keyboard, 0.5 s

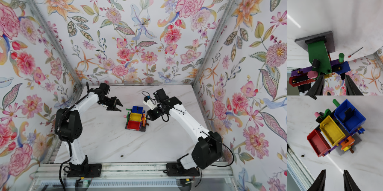R 35 697 397, -50 85 15, 70 29 65, 31. L -173 758 502, 65 76 5, 22 -26 94, 37. Camera 901, 0 77 64, 100 0 0

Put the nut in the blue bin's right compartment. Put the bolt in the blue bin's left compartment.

R> a47 f3 s29 i2 q13 l4 L> a51 f25 s9 i10 e3 j9
